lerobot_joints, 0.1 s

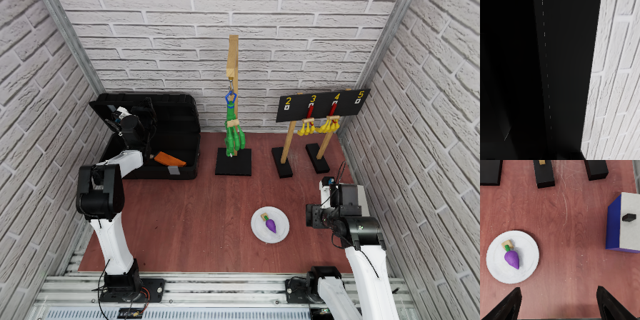R joints 1 42 54 -66 1 0, 195 -307 210, 57 -1 -82, -1 -100 1, 77. L joints 2 118 83 49 1 -90, 620 322 312, 98 1 21, -21 0 98, 8. Camera -140 -39 904, 62 -1 -79, 0 -100 1
{"right_j1.pos": 1.1, "right_j2.pos": 42.1, "right_j3.pos": 53.6, "right_j4.pos": -66.4, "right_j5.pos": 1.1, "right_j6.pos": 0.5, "right_grip.pos": 82, "left_j1.pos": 1.8, "left_j2.pos": 118.5, "left_j3.pos": 82.6, "left_j4.pos": 49.0, "left_j5.pos": 1.2, "left_j6.pos": -89.7, "left_grip.pos": 8}

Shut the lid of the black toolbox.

{"right_j1.pos": 1.1, "right_j2.pos": 42.1, "right_j3.pos": 53.6, "right_j4.pos": -66.4, "right_j5.pos": 1.1, "right_j6.pos": 0.5, "right_grip.pos": 82, "left_j1.pos": 2.1, "left_j2.pos": 111.9, "left_j3.pos": 69.1, "left_j4.pos": 57.0, "left_j5.pos": 2.0, "left_j6.pos": -90.0, "left_grip.pos": 3}
